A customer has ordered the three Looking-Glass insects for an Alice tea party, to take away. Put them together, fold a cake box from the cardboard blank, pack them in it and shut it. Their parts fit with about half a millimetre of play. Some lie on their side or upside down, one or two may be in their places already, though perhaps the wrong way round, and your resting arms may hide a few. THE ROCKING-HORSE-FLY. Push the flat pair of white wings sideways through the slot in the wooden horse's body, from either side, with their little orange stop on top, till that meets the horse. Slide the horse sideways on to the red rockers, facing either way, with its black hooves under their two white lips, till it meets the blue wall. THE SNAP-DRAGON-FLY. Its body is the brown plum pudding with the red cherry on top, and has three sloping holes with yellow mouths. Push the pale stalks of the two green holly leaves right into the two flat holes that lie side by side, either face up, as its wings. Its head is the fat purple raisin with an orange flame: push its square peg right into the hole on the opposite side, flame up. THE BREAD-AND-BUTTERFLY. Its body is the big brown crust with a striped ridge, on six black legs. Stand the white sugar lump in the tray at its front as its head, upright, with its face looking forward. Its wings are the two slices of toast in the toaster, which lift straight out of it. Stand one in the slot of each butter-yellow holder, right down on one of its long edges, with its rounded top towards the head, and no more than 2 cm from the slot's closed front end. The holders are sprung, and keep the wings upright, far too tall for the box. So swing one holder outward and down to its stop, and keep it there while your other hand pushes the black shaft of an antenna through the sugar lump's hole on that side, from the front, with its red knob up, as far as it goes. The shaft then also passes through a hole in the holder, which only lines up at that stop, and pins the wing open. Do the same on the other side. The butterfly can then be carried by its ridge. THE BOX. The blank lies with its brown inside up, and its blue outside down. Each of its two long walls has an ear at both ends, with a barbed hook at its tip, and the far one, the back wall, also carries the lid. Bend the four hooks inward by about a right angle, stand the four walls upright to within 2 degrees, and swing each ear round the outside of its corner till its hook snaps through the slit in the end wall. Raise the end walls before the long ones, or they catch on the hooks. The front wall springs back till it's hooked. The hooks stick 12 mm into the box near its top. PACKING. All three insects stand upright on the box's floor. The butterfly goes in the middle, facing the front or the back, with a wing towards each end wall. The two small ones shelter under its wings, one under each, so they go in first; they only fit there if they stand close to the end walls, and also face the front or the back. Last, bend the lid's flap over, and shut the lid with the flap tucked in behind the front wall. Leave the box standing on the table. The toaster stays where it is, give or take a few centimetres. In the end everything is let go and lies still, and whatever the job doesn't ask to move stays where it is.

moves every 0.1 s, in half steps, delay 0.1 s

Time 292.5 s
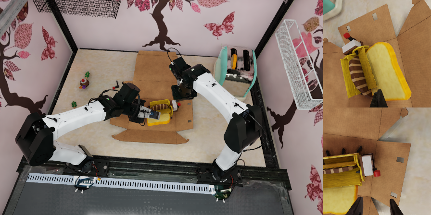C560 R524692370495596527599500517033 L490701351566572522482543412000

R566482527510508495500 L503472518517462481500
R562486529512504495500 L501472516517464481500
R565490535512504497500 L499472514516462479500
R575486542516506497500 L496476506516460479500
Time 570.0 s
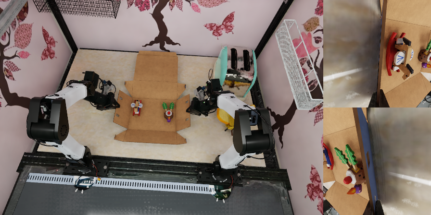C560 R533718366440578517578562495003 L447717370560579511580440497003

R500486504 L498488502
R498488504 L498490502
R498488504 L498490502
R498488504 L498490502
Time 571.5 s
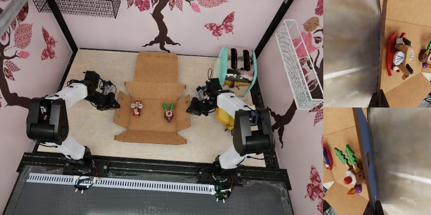C560 R533717365441579516579561494003 L447717369559580510581441498003

R483478509504502468500 L525480508507500538500
R483478509503502464500 L525484508505498542500
R484482507503504464500 L525486506505498542500
R484484507503504464500 L527486506505498542500
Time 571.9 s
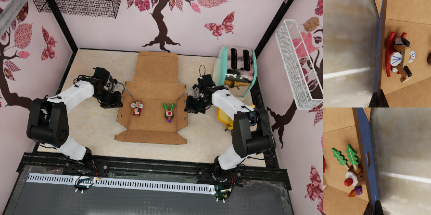C560 R530715365455588516588547495003 L451714370542590511591458496002

R483486509503504464500 L527490508505498542500
R483490511501504464500 L527496510505498542500
R481498511499502464500 L529504510503498542500
R481504511499502464500 L527508508501498540500
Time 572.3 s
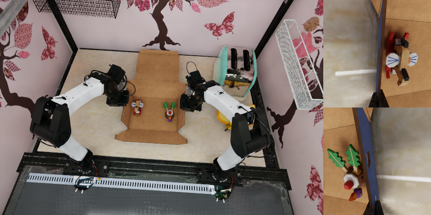C560 R528712365473595516596528494003 L456711370521597514598479495002

R487506511500502474500 L519506509502498530500
R489504511500502478500 L517506509502498526500
R489504513502502480500 L515506509504498524500
R485504513502500480500 L517506511504498524500
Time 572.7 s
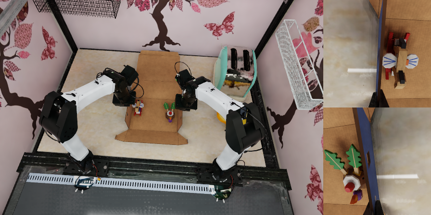C560 R525711365488598515599513494003 L460711369505599514600495494002

R487506513503500482500 L515508509502498522500
R487506513500500480500 L509508509501498514500
R483506513500500476500 L505508510501498508500
R483508513502500476500 L501510510
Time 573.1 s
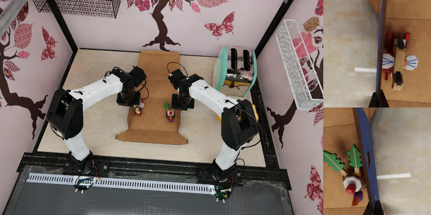C560 R524711365498599514600503494003 L462711369496599514600505494002

R491510511503502482500 L503508510
R499510510503502490500 L507510512
R503508512504502494500 L507510512
R503508512504500494500 L507510514
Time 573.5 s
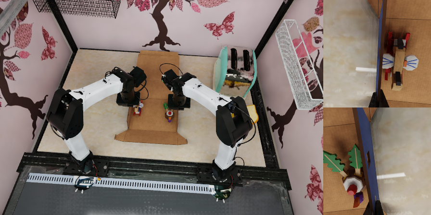C560 R521711365504599513600497494003 L461711369495599514600506495002

R503508512504500494500 L507508514
R503508512504500494500 L507508514
R503508512504500494500 L507508514
R503508512504500494500 L507510514
R503508512504500496500 L507510512
R503506510 L505508510
R501502510 L503506508
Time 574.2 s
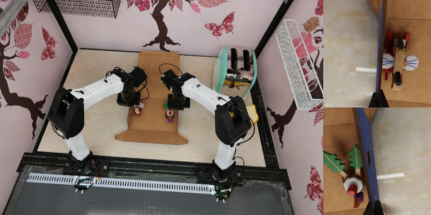C560 R522712365506599513600495494003 L462712369494599514600506494002

R501502508 L503506508
R501502508 L503506508
R501502508 L503506508
R501502508 L503506508
R501502508 L503504508
R501502508 L502504506
R498500506 L500502504
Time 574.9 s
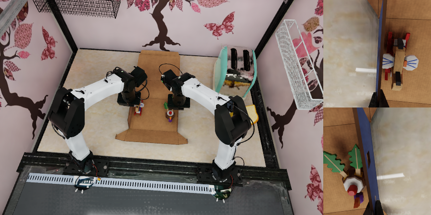C560 R522712366507599514600494493003 L462712370495599514600506494002

R498500504
R498500504
R498500504
R498500504
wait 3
R498500500500500500532 L500500500500500500532
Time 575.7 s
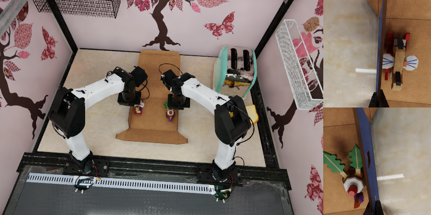C560 R522712366507599515600494493003 L463712370495599515600506494002

R500500500500500500532 L502500500500500500532
R502502496498500500520 L500500500500500500520
R505504490494500498500 L498502496
R505494488494500498500 L500494498
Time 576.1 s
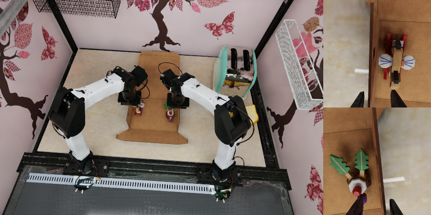C560 R521711368507598518600495493034 L463711371495599515600506495033

R505484488492500501500 L500484500
R505468486492500501500 L500468498
R509458481492500499500 L496460494498502502500
R512450475490500497500 L491454487
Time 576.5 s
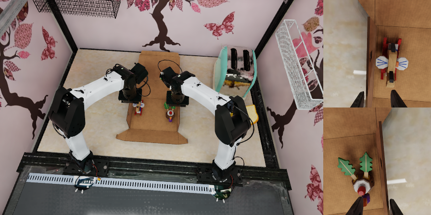C560 R520708370505598521600496493034 L464708373497598518600504496034

R514442473488500497500 L489446483494502504500
R516458471488500497500 L487462483494502504500
R518480467486500495500 L487480481494504504500
R521500464484500495500 L484498479492504507500
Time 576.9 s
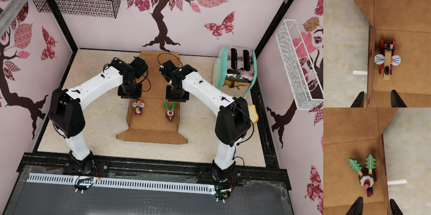C560 R519700371504597522600497493034 L465700374498598519600503496034

R518502469486500495500 L487500481494504504500
R516500473488500497500 L491500485496504504500
R514500475488500499500 L491500487
R512500475488500499500 L491500487
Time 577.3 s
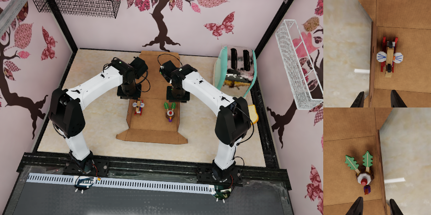C560 R520700370506598521600496493034 L464700373496598517600504496034

R512500475490500499500 L491500489
R512500475490500499500 L491500489
R512500475490500499500 L491500489
R512500475490500499500 L491500487
R512500475490500499500 L493500486
R510500477490500499500 L493500488
R509498481492500501500 L493500488
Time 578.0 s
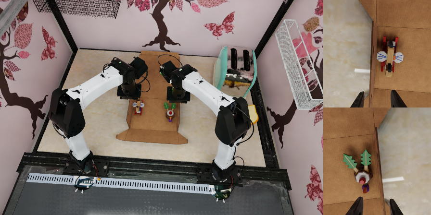C560 R521700369507598519600494493034 L464700372496599517600505496034

R505498488 L493500488
R503498490 L493500488
R503498492 L493500490
R503498492 L493500488
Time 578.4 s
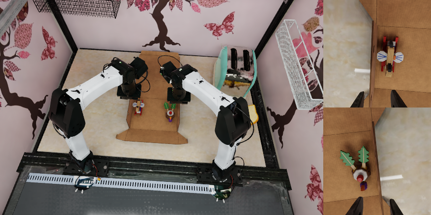C560 R521700368507598517600494494034 L464700372496599517600505496034

R504498494 L493500490
R504498494 L493500490
R504500494 L493500488
R504500494 L493500488
R504500496 L493500490
R504500496 L493500490
R504500496 L493500488
R504500496 L493500490
R504500496 L493500488
R502500496 L493500490
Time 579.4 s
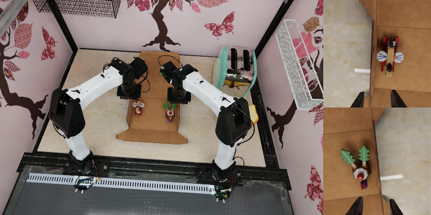C560 R521700367507598517600494494034 L464700372496599517600505496034

R502502496 L493500490
L493500490
L493500488
L493500488
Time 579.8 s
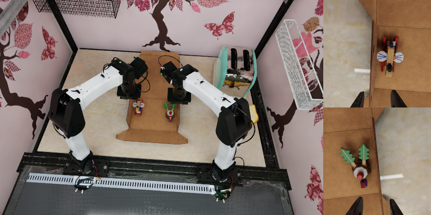C560 R521700367506598516600495494034 L464700372496599516600505496034

L493500490
L493500490
L493500490
R486504505500486502494 L494494521501502486494
R471510510498470502494 L494486549502500470494
R459516513498456504488 L494486575505500456491
R451520520498450506488 L499484590506502447494
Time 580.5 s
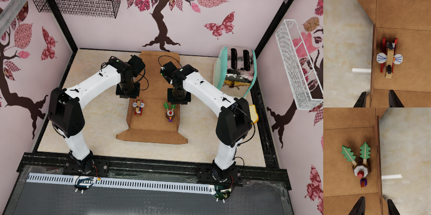C560 R520700366505599516600495501027 L462700375502599515600498497027

R444524522496446506488 L513486595510506443500
R438526523496444506490 L523490597512508441500
R434524525499442508491 L525500598510510441500
R432522523499440508494 L524504601510508441500
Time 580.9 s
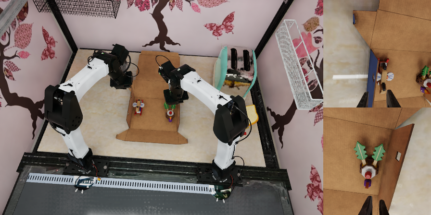C560 R515703368499599513597498525009 L460699389525595518597474501023

R432522523499440508495 L522500603514508441500
R432524523499440508500 L522496603515508439500
R433526519499440508500 L522494603515508439500
R435526519499442508500 L520494605517508439500
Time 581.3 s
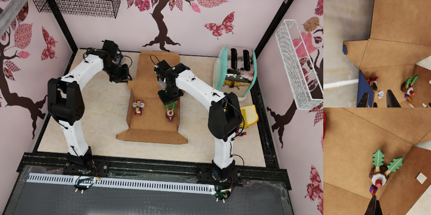C560 R508705370492599511587501550000 L460702403548585520587450503023

R435524519499442510500 L518496603517506439500
R433524519497440510504 L516496599517506439500
R435540515497446508500 L514494601517506437500
R437554511496450506500 L514492601517504437500
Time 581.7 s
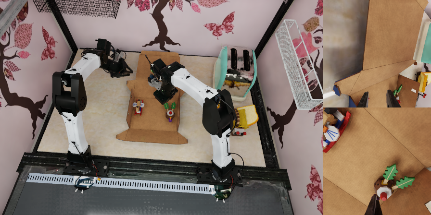C560 R501707373486599507570505571000 L460705418568569524571429502023

R450570504496464504500 L510496600515504437500
R456572505496476506500 L509496592516504441500
R464558507498486506500 L507490570514504451500
R470562504498492504500 L506494554515504459500
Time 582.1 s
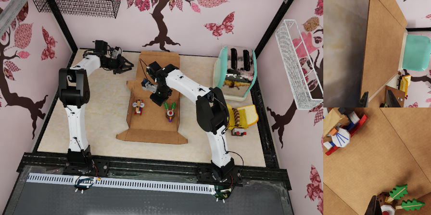C560 R496714374484599503558507581000 L460710432583549527550413501023

R472566502498494502500 L505494544516504467500
R474568500 L503498542514504471500
R476558500 L498500530512504479500
R480542500 L496502520511504485500
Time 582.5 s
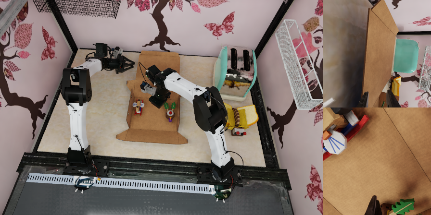C560 R495720374483599503556507582000 L461712438589536528538407500023

R482530499 L495502512511504489500
R484528497 L495504510511504491500
R486528495 L494508506507504491500
R486528495 L494516504506504494500
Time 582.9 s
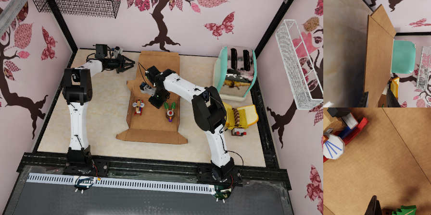C560 R494721375483598504556506582000 L462713439590533529535406498023

R487528493 L494518502506504494500
R487528493494498500500 L494522502506504494500
R487528493 L494522502506504494500
R487528493 L494518500506504496500
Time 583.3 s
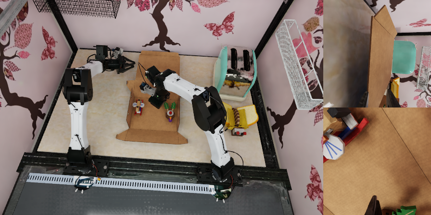C560 R494721375483598504556506582000 L462714440590532529534406497023

R487528493 L494514498504504496500
R487528493 L492510499504504496500
R490526495 L492510499504504496500
R492518495 L494508498506504496500
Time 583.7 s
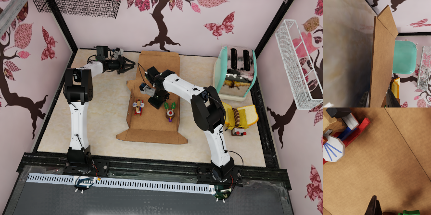C560 R493723375482598503556507583000 L462715440590532529534406497023

R496506498 L494508498506504496500
L494508498506504496500
L494510498504504496500
L494510498504504496500
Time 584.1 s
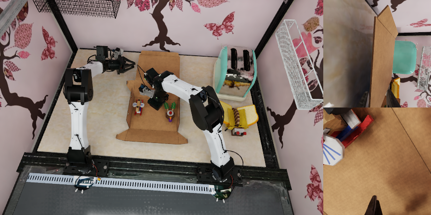C560 R493725374483598502555508583000 L462715440590532529534406497023

L494510498504504496500
L496508498504504496500
L496506498504504496500
L496506498
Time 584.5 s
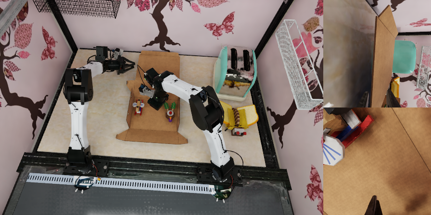C560 R492725374482598502555508583000 L461716440591531529533406497023

L496506498
L494506498
L496506498
L496506500
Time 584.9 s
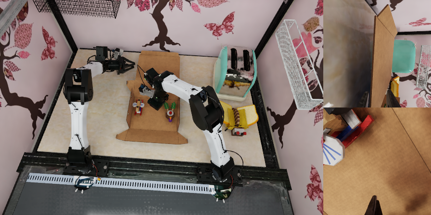C560 R492725374482598502555509583000 L461716440591530528533405496023

L498506498
L498506498
L498506498
L498506498
R498512500 L510510503
R498526500 L525516508
R498536500 L533520512502500500500
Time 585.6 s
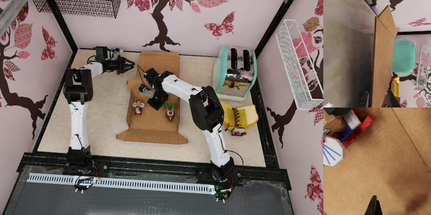C560 R492725374482598502555508583000 L461716440591530529532405496023

R500540496 L537516515
R502536496 L539506515
R500524498 L529498516506500502500
R500520498 L521496516506498502500
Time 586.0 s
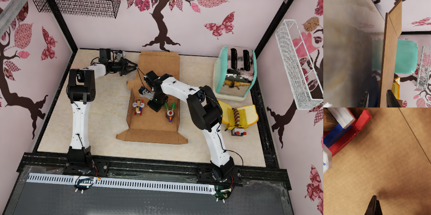C560 R492730374482598502555508583000 L465720441591530527532405497023

R502520498 L517500517
R502524496 L521504516
R504526494 L525506514
R504528494 L529506514
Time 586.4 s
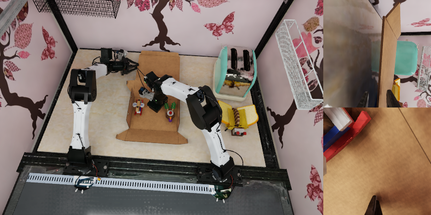C560 R492731375482598502555508583000 L467720442591529528532405497023

R504528494 L523504512
R504528494 L515500511
R504528494 L509498509
R504528494 L507496510
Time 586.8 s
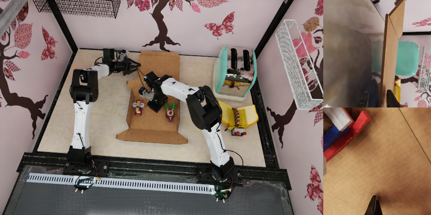C560 R492731375482598502555508583000 L469721443591530528532405497023

R504528494 L509496509
R504528494 L507496510
R504528494 L507498510
R504528494 L507496510
R504528494 L507498510
R504528494 L509498509
R504528494 L509498509
R504528494 L507498510
R504528494 L507498508
R504528494 L508474501512500499500
R504528494 L508450493520502496500
R504528494 L507430481529506492500
R504528494 L506404471537508489500
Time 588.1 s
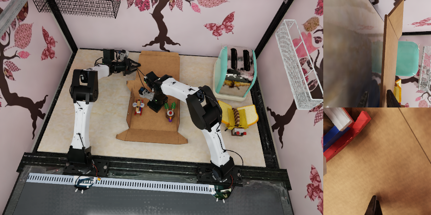C560 R492731375482598502555508583000 L469721442591529529531405495023

R504528494 L508378467549512488500
R504528494 L507364465557516490500
R504528494 L507364459562516493500
R504528494 L506364449564520495500
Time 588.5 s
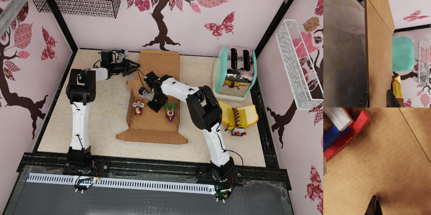C560 R492731375482598502555508583000 L469715437593523530529406483023

R504528494 L507362439568522497500
R504528494 L509362435570522499500
R504528494 L509374435568520501500
R504528494 L509386437564518501500
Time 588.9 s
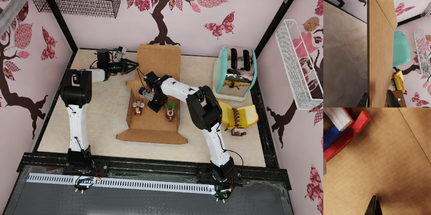C560 R492731375482598502555508583000 L468705431594518530529412464023

R504528494 L507398439562516501500
R504528494 L507402439560514503500
R504528494 L507408437558514504500
R504528496 L509412435558514504500
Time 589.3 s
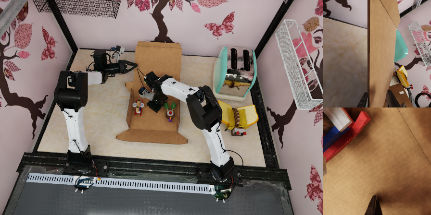C560 R491731375481598502555508583000 L467699424594515531531421447023

R504528496 L509416435556512504500
R504528496 L509420435556512504500
R506528496 L509426437554512504500
R506528496 L512432443550510504500
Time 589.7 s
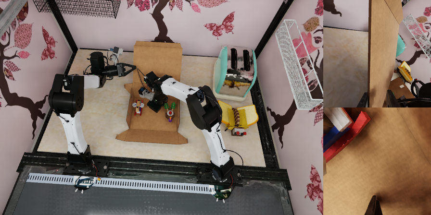C560 R491731375481598502555509583000 L467694416594513532532432434023

R506528496 L512438449546510503500
R506528496 L513442461538510501500
R506528496 L513446465536510501500
R506528496 L513446465534510501500
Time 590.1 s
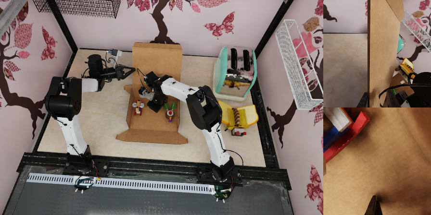C560 R491731375481598502555509583000 L466692412594511533533441426023

R506528496 L513444459534510501500
R506528496 L513444459534510501500
R506528496 L513446459534508501500
R506528496 L513448463532508500500
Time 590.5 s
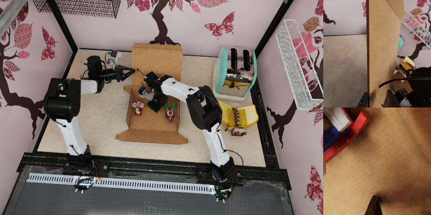C560 R491731374481598502555509583000 L466691409594511533534446423023

R506528496 L516448469528508500500
R506528496 L516450475526510500500
R506528496 L516450477524510498500
R506528496 L516450477524510498500
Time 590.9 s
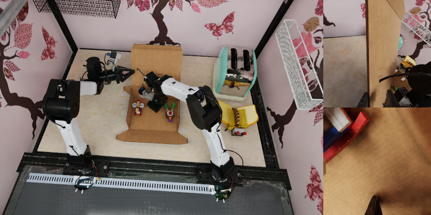C560 R491731374481598502555509583000 L466691408593510534534449421023

R506528496 L516450477522510498500
R506528496 L516450477522510498500
R506528496 L516450477522510498500
R506528498 L516450477522510498500
R506528496 L516450477522510498500
R506528496 L516452479522510498500
R506528496 L515454483520510498500
R506530496 L513460487518508499500
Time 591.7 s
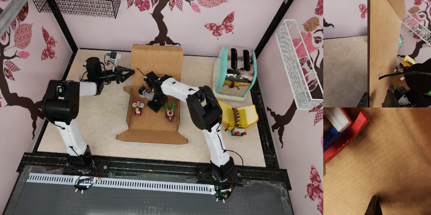C560 R491731374481598502555509583000 L466689406594510534534451420023

R506532496 L509468489516508499500
R508532495 L510474493512506499500
R508532495 L508476493510506497500
R508532495 L508476493510506497500
